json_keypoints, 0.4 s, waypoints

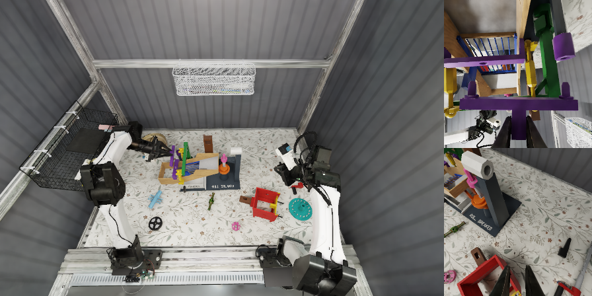R 284 -287 254, 63 44 -64, 57 -82 0, 16. L 417 195 196, 8 -84 -54, 99 3 10, 14. Camera -119 -55 894, 63 0 -78, -1 -100 -1
{"right": {"points": [208.4, -340.1, 331.5, 273.4, -272.5, 254.5, 293.8, -301.7, 254.4]}, "left": {"points": [407.6, 295.9, 260.5, 433.7, 195.9, 197.3, 400.3, 194.9, 194.0]}}

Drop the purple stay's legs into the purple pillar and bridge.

{"right": {"points": [208.3, -339.8, 331.5, 273.3, -272.6, 254.2, 293.5, -301.4, 254.2]}, "left": {"points": [415.7, 292.0, 259.2, 435.3, 188.4, 201.1, 415.5, 187.9, 198.7]}}
